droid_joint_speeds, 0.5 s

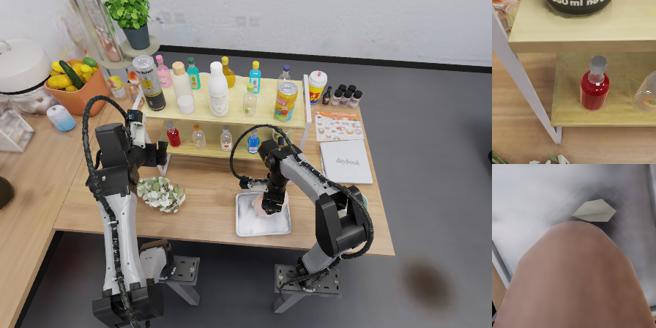R joints 27 90 65 -67 -5 -56, 226 -98 99, -6 6 -100, 99 -12 -7, 86. L joints 19 51 65 -48 15 10, 270 277 313, 84 2 -54, 1 -100 -1, 93. Camera -193 -22 932, 56 2 -83, 7 -100 3

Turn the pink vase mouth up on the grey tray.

[-0.39, -0.18, -0.34, 0.31, -0.66, -0.32, 0.19, 0.00, 0.00, 0.00, 0.00, 0.00, 0.00, 0.00]
